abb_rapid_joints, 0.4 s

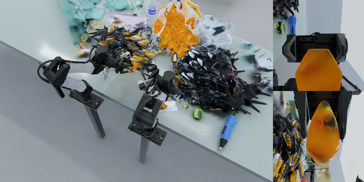R joints 2 68 22 44 -74 -91, 247 -57 227, 22 98 -1, 2 0 100, 83. L joints -17 61 20 39 62 -89, 215 9 234, 20 -98 -1, 1 -1 100, 44. Camera -410 -376 1157, 46 26 -85, 50 -87 1
T_ROB_R: MoveAbsJ [2.3,68.3,21.9,43.7,-74.4,-91.0], vmax, fine, tool0;
T_ROB_R: g_MoveTo 83.3;
T_ROB_L: MoveAbsJ [-16.9,60.8,19.8,39.3,61.5,-89.0], vmax, fine, tool0;
T_ROB_L: g_MoveTo 43.9;

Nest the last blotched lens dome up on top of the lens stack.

T_ROB_R: MoveAbsJ [3.2,67.6,22.6,43.1,-74.5,-90.4], vmax, fine, tool0;
T_ROB_R: g_MoveTo 84.3;
T_ROB_L: MoveAbsJ [-18.0,60.5,19.4,39.6,60.4,-89.9], vmax, fine, tool0;
T_ROB_L: g_MoveTo 37.9;
